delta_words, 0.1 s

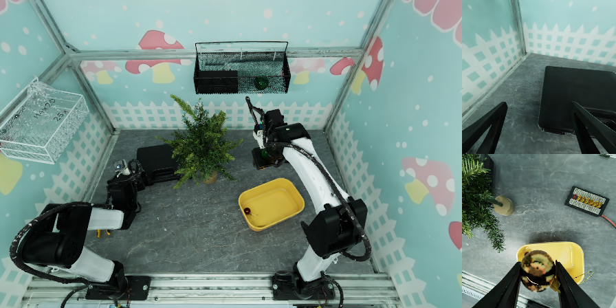R 110 650 482, -20 93 32, 94 9 32, 45. L -411 762 511, -33 27 90, 94 0 34, 91. Camera 873, 0 78 63, 100 0 0

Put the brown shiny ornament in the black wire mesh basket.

R left 7 up 59 away 36 tipaway 17 cw 5 tipleft 2 close 6 L right 0
